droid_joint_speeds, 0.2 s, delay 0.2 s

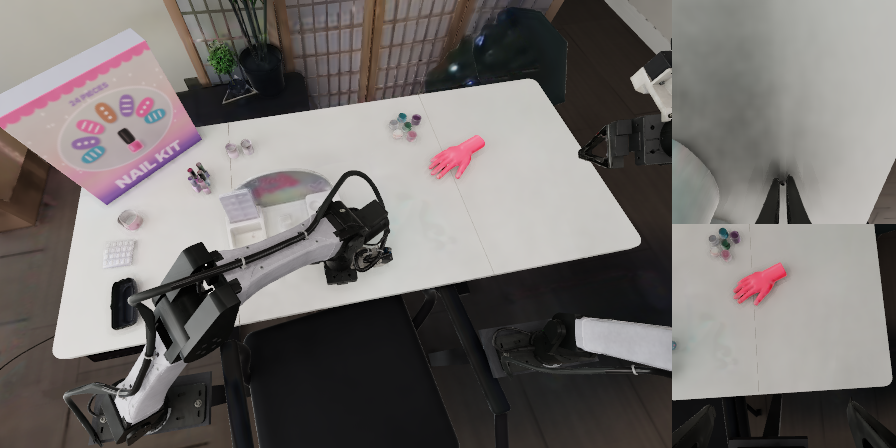R joints -14 76 100 -85 -6 -10, 269 -445 326, 49 0 -87, -2 -100 -1, 92. L joints -60 138 112 -66 0 30, 229 4 13, -1 1 -100, -100 0 1, 4. Camera 14 39 724, 43 -6 -90, -14 -99 0

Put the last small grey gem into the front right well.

[0.00, 0.00, 0.00, 0.00, 0.00, 0.00, 0.00, -0.01, -0.04, 0.03, -0.06, 0.00, -0.01, 0.99]
